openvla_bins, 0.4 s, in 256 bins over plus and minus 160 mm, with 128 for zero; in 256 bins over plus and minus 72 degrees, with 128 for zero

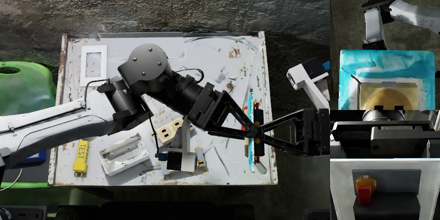R 151 37 555, -98 2 21, 21 16 96, 39. L 132 35 559, 84 48 -25, 21 14 97, 71. Camera 1504, -3 -31 -95

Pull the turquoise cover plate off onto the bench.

128 128 128 128 128 128 75 124 127 129 128 128 128 177
